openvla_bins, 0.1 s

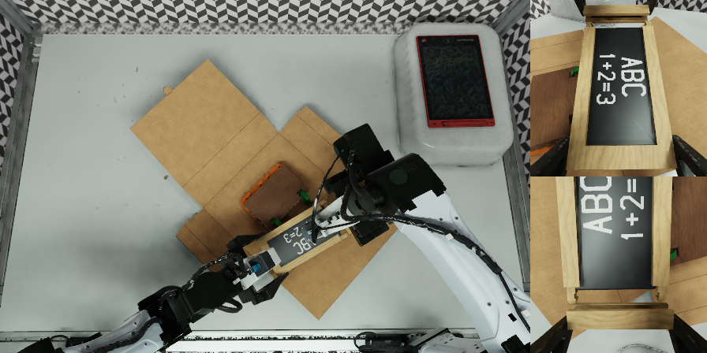R 153 65 739, -11 24 96, -50 -85 16, 84. L 12 158 766, 76 -36 54, 51 85 -15, 84. Camera 851, 1 -25 -97

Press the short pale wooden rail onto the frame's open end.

128 128 128 128 128 128 192 128 128 128 128 129 129 191
